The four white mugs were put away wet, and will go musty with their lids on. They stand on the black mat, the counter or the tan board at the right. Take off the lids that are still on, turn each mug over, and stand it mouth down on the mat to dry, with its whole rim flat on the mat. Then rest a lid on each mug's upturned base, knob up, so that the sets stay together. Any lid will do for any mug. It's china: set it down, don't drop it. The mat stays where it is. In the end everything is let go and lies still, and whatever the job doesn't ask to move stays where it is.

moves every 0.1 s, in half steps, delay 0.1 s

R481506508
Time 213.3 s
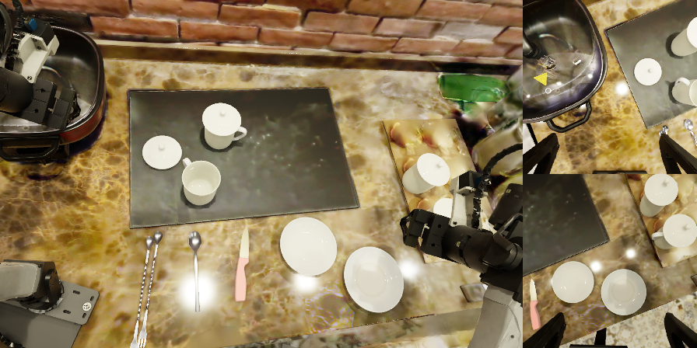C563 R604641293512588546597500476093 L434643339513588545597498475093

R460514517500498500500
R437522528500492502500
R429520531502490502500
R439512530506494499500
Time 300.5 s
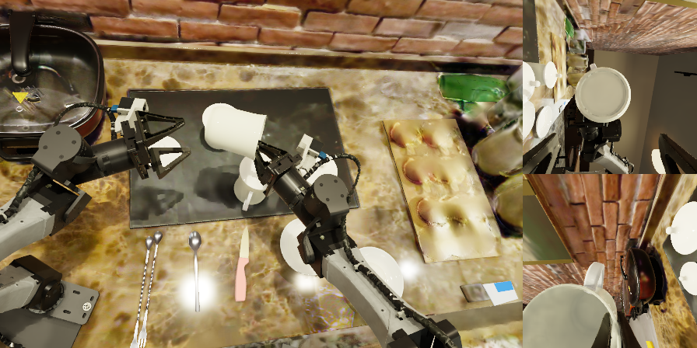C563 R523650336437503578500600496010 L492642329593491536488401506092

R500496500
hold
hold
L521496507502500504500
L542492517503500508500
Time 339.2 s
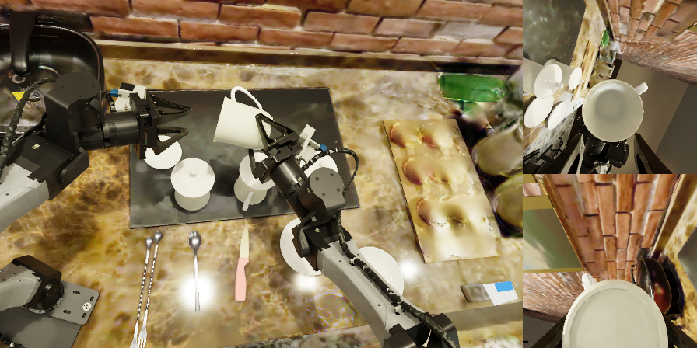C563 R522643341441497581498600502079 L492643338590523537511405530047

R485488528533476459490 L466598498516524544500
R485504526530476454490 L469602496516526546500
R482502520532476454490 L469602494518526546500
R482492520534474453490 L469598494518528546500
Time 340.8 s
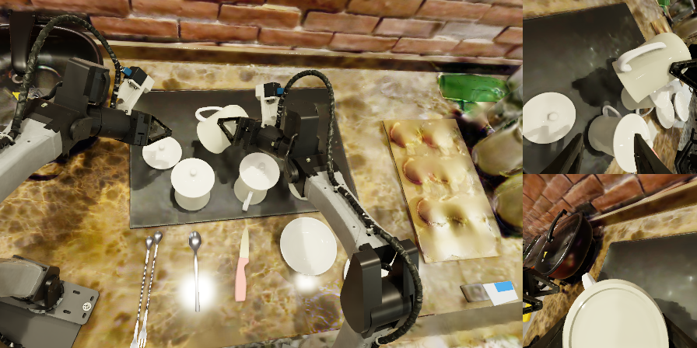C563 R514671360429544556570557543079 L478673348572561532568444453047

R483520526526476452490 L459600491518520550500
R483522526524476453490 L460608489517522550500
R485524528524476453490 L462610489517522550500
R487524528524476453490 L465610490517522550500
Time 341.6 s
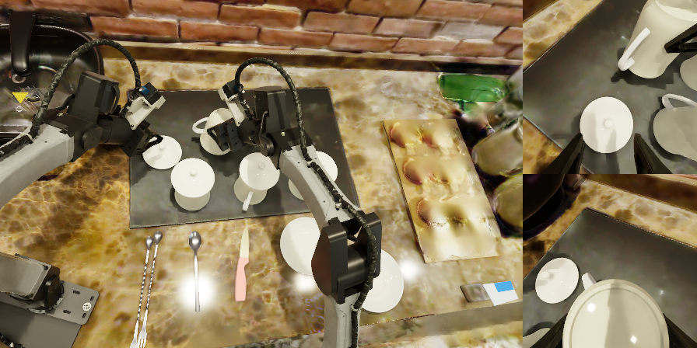C563 R510689367446568549574512566079 L472688355554572544568492428047

R494512519514492486490 L495592489497506523500
R493496521515494494490 L492582485492502517500
R490484519514496502490 L492574481488500514500
R490482517513498504490 L493572475483500512500
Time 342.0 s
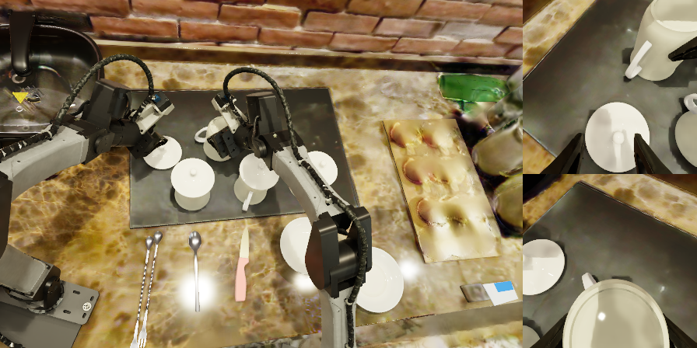C563 R511697367451573548572503569079 L474695359551572547566502425047

R490488517513498506490 L492572471481498510500
R490494515511498507490 L492572469479498511500
R490500513509498507490 L492572469479498511500
R491504511507500507490 L490572467479498511500
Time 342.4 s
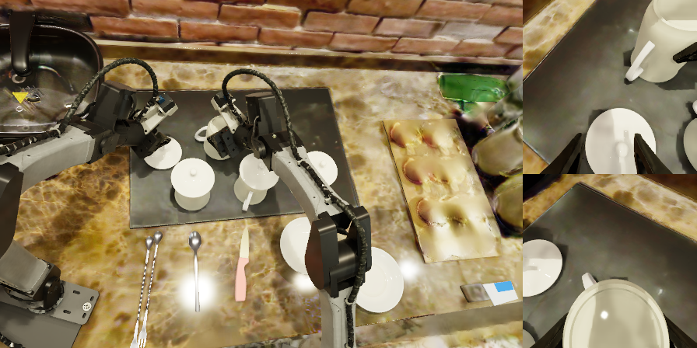C563 R510697368451572549572501570079 L475697361551572547565503424047

R491506509507500507490 L488566467479498511500
R493504507505500507490 L485560464479496509500
R493504505503500506490 L485556462479496509500
R494504503 L485556462479498509500
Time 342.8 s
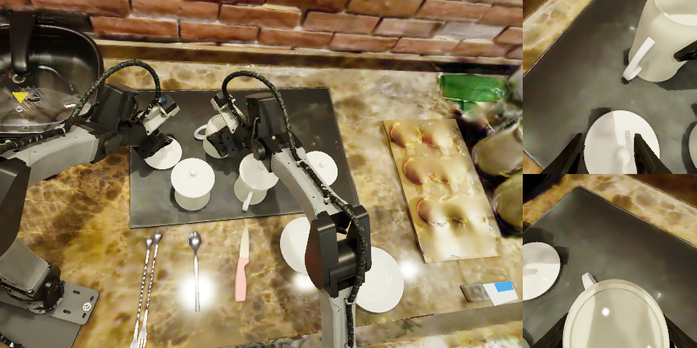C563 R510697369450570551572500570079 L476699362551572547565503424047

R494504503 L485556460479498511500
R494502503 L483558458477498511500
R494504503 L483554460479496509500
R494502501 L486540470483498508500
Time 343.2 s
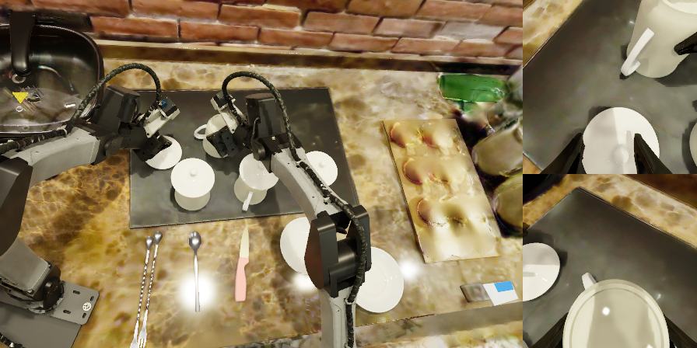C563 R510697369450570551572500570079 L476702360550574545565502424047

R496502501 L492522483490498503500
R496502499 L497506494
R496502499
R496502499
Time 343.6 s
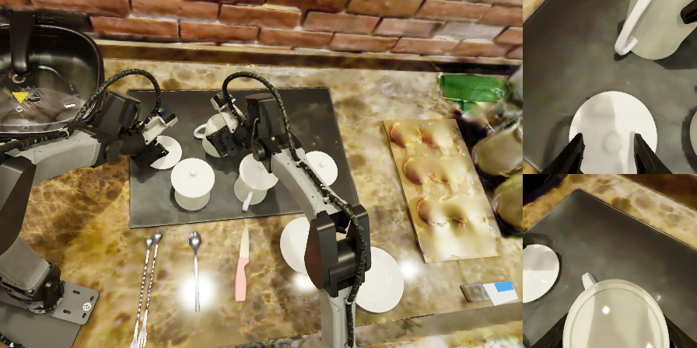C563 R510697370450569552572500569079 L474706357547578541566500425047

R496502499
R498502498
R498502498
R498502496
R498502496
R498502496
R498502496
R498502496
R499502496
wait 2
R499502496
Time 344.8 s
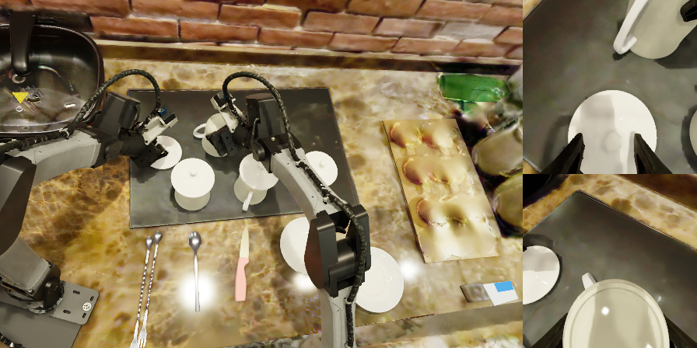C563 R509697370449569552572501569079 L474706357547578541566499425047

hold
R500502498500498500516 L502498500500500500460
R500502498500498500516 L502498500500500500460
R500502498500500500515 L500498500500500500470
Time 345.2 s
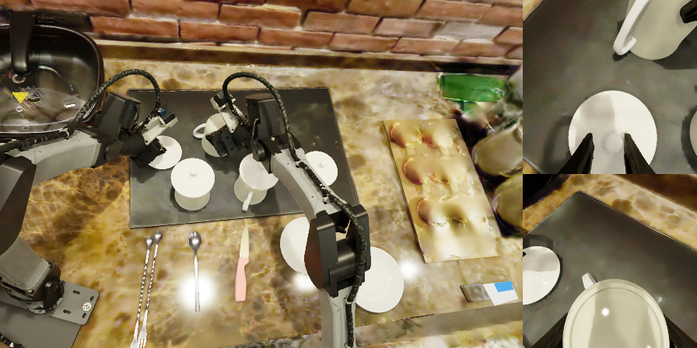C563 R509697370448568551571502570086 L474706357548578541566499425023

R506502501 L498498502500500502484
R509500505501504496500 L498498502500500502484
R511498505501504496500 L498498502500500502484
R516480500501504496500 L498478500
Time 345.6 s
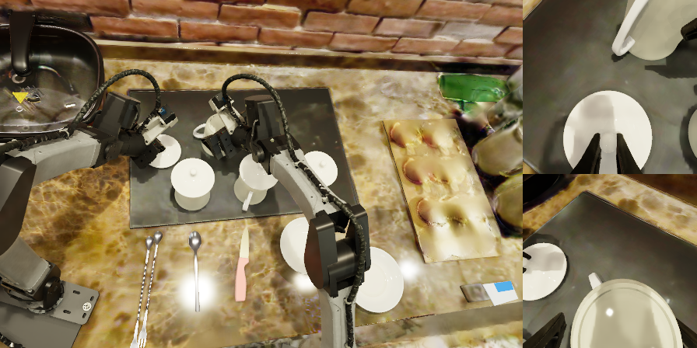C563 R508698369446568550570503571093 L474706357548578541566499425016

R520462495501504496500 L498460502
R528432484 L500424502
R537402477 L503390506
R543366460 L512360513506496497490
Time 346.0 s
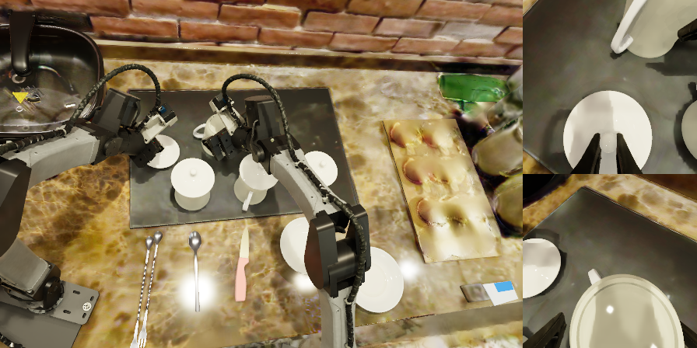C563 R509698368448570549571503571093 L474702356546579539566498425016

R550344447506502499500 L519352510506494497490
R555350428 L541366509500490500490
R558372416 L560384509496488501490
R554406415 L572422513494486503490
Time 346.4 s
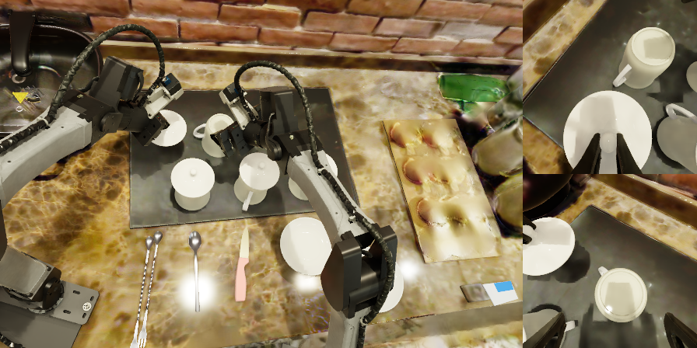C563 R515676359448568552572501570093 L481676360547576545568501426016

R546426420 L573460521492484503490
R541436426 L568494524491482505490
R539440428 L568506528491480505490
R540436430 L573498533496482502490
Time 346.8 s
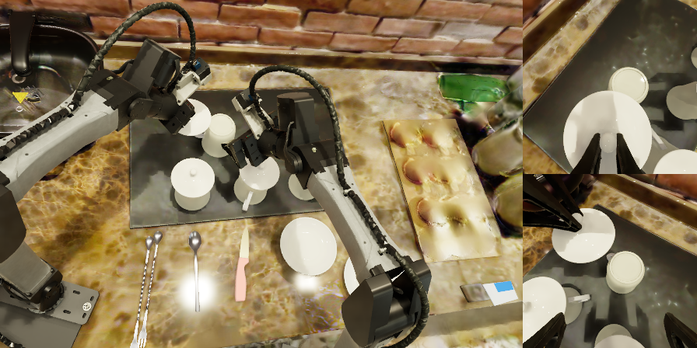C563 R519668349449569551572502570093 L493671362545578544570500429016

R538434433 L577490538502482500490
R530446450 L550490530504486498490
R526454454 L538508525502486498490
R525462459 L529518522502488500490
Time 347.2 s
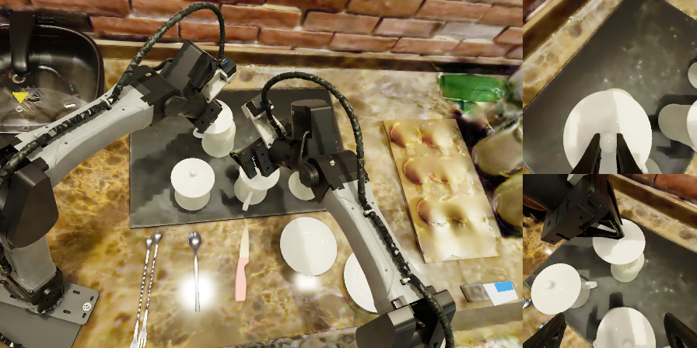C563 R523661342449569552572501570093 L504672365542579545573499432016

R527466456 L534524528504490499490
R525462460 L536520528506492497490
R522462465 L531512522507494495490
R518466469 L521502522509496493490
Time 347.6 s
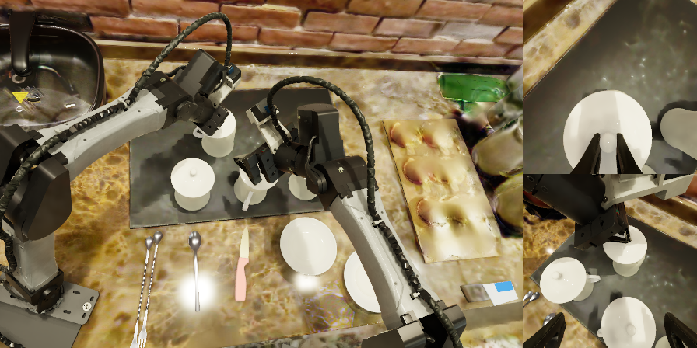C563 R525659337449569551572502570093 L507679366539581544576499435016

R519472473 L515500522511496495490
R517474476 L510508519509498495490
R517472476 L508516513506498497490
R517472476 L507518511
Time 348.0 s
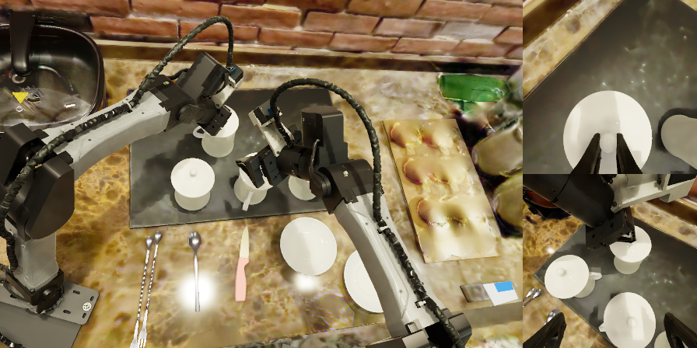C563 R526658335449570551572502570093 L508680367539580546577499436016

R517470478 L508516513506498497490
R516472480 L508512513506498497490
R514474482 L507508511
R512476484 L508502513
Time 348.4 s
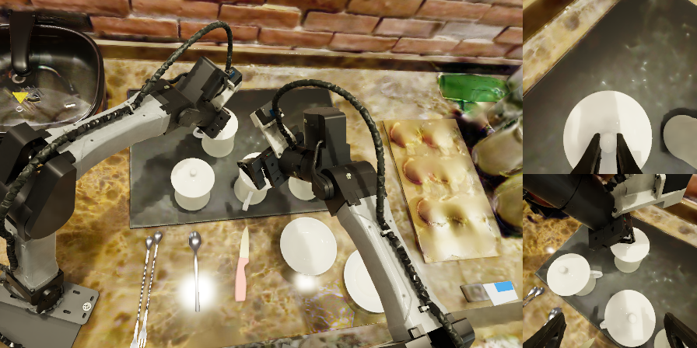C563 R526657334449570550572502570093 L508682367540579546577499436016

R512476484 L507504511
R512476486 L505504511
R512476486 L505504511
R510478487 L505504507
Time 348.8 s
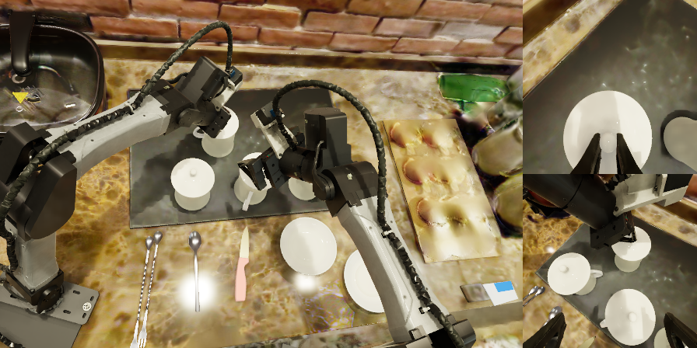C563 R527656334449570551572502570093 L509681368540578547577499436016

R507486491 L503504506
R501498496
R500506500
R500508502
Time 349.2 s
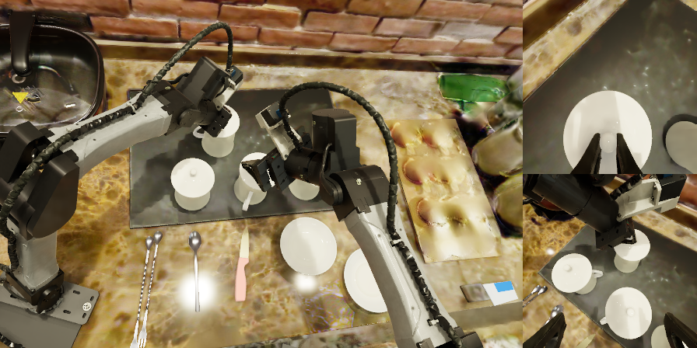C563 R528653332448568552571501570093 L509682369540578549577500436016

R500506502
R500506502
R500504502
R500504502
R501504504
R501504504
R498504502
R498504502
R498504502
R498504502
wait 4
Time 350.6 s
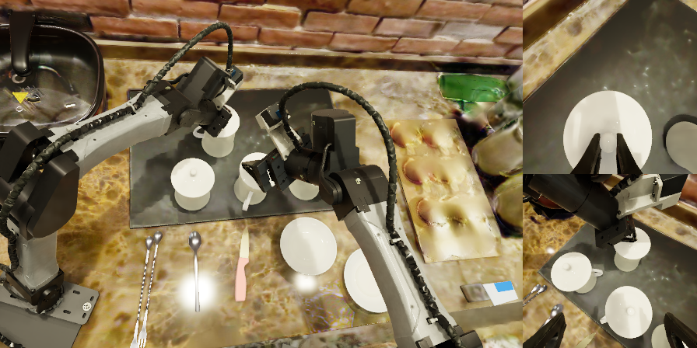C563 R528654332449569551571501570093 L509682369540578549577500436016

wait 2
L499482494498500500533
L497462492498500500533
L485432480500500500540
L474402471502500498540
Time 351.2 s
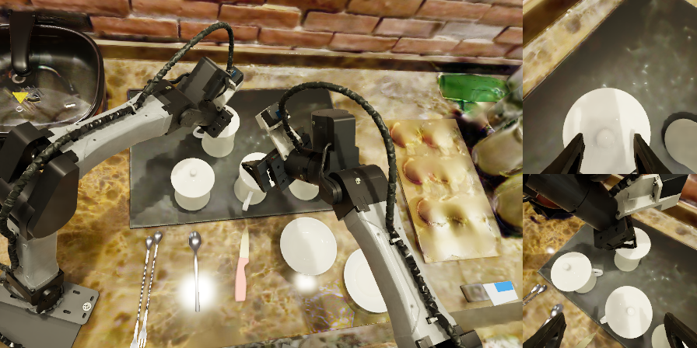C563 R528654332449569551571501570093 L509681368539579547577500436050

L456400453502500498539
L446398440503500496521
L439406433505500495500
L449442446
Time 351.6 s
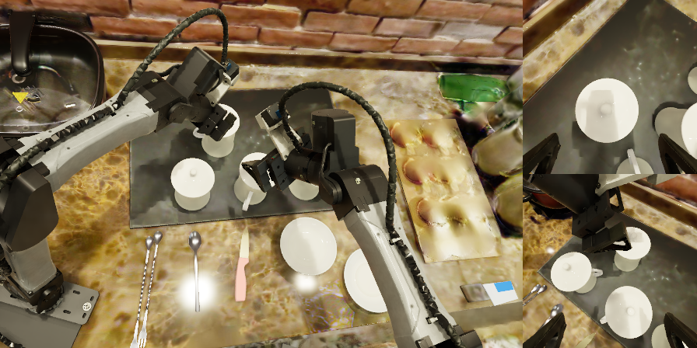C563 R528654332449569551571501570093 L504670362540578548577500436091

L449462446
L446470442
L437466431
L449456446
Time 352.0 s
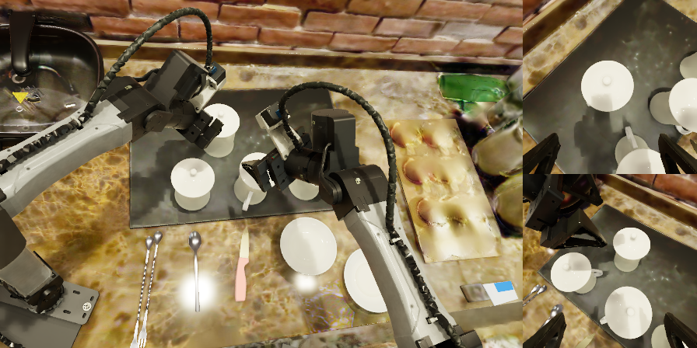C563 R528654333449569551571501570093 L497665353540579547577500436091

L453452450
L453464451
L451474448
L456472453
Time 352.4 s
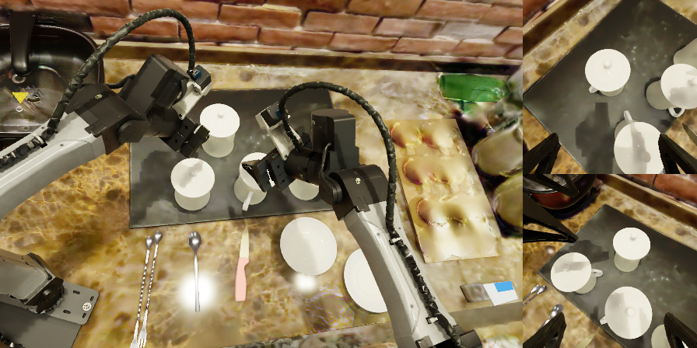C563 R528654333449569551571501570093 L491660346540578548577500436091

L465474466
L470480472
L472486473
L473486475
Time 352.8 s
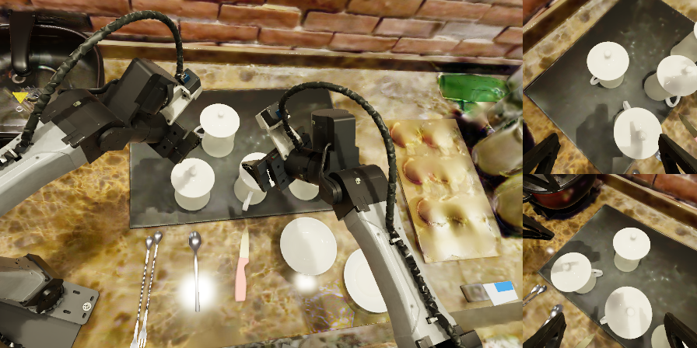C563 R528654333449569551571501570093 L487657341540578548577500436091

L475482475
L475480477
L475482479
L477484479
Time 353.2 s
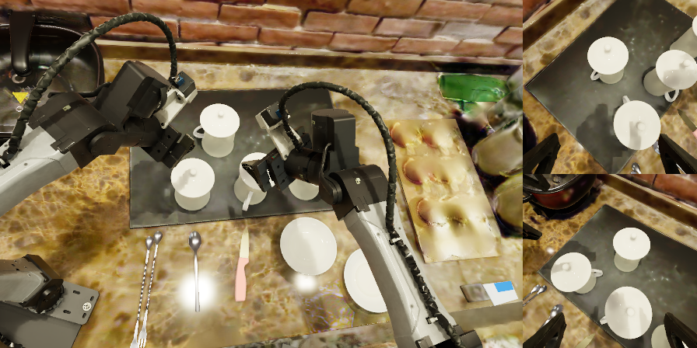C563 R528654333449569551571501570093 L485656338540578548577500436092

L480486482
L484488486
L485488490
L487490492
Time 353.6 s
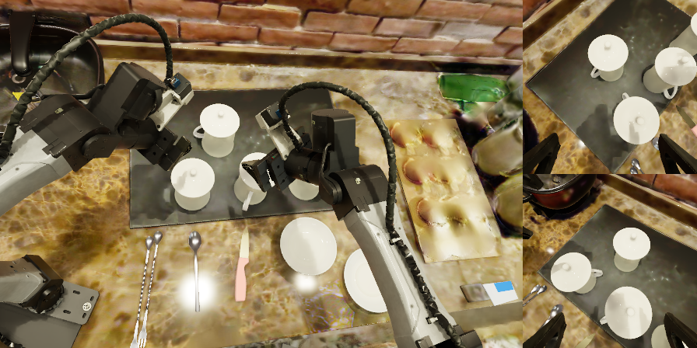C563 R528654333449569551571501570093 L484655337540578548577500436092

L487490492
L489488493
L491488493
L496492497
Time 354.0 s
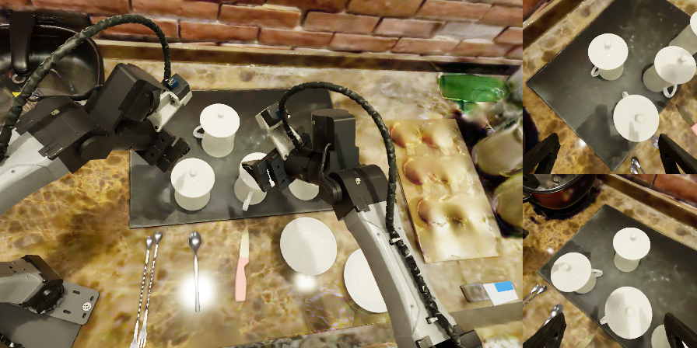C563 R528654333449569551571501570093 L483655336540578548577500436092

hold
hold
hold
hold
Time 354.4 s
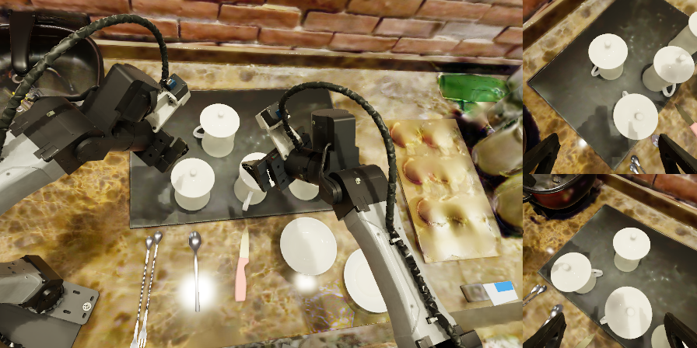C563 R528654333449569551571501570093 L483654336540578548577500436092

hold
hold
hold
hold
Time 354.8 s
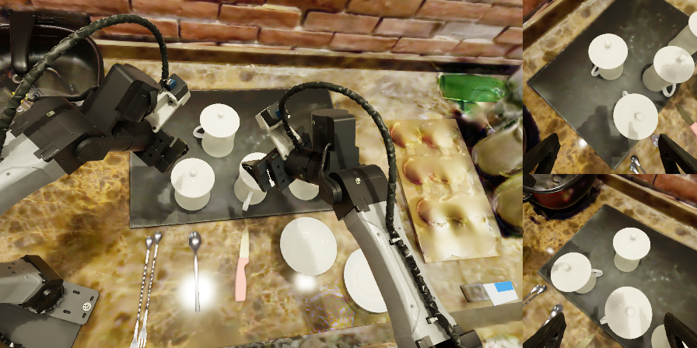C563 R528654333449569551571501570093 L483654336540578548577500436092

hold
hold
hold
hold
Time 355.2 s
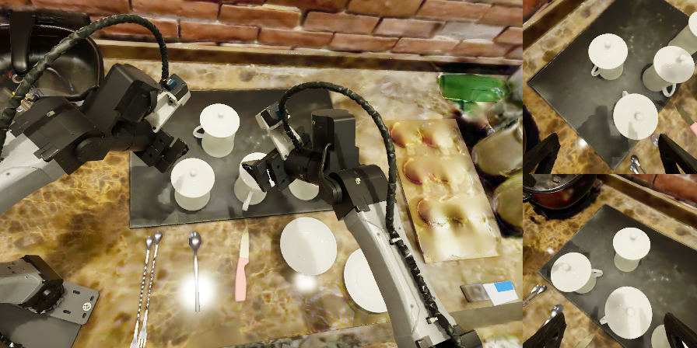C563 R528654333449569551571501570093 L483654336540578548577500436092

hold
